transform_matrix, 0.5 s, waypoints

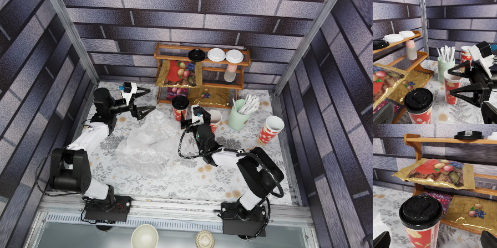R 390 -48 220, 95 31 -6, 31 -95 1, 94. L 372 136 321, 36 -93 0, -93 -36 -1, 94. Camera -161 -34 1002, 53 1 -85, 6 -100 2
right matrix: 0.050 0.312 0.949 0.390 0.030 -0.950 0.311 -0.048 0.998 0.013 -0.057 0.220; gripper: 0.094
left matrix: -0.004 -0.932 0.363 0.372 -0.006 -0.363 -0.932 0.136 1.000 -0.006 -0.004 0.321; gripper: 0.094

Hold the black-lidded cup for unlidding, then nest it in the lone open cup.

right matrix: 0.033 0.304 0.952 0.381 0.021 -0.953 0.303 -0.026 0.999 0.010 -0.038 0.158; gripper: 0.095
left matrix: 0.019 -0.938 0.347 0.367 -0.002 -0.347 -0.938 0.141 1.000 0.017 -0.009 0.324; gripper: 0.095
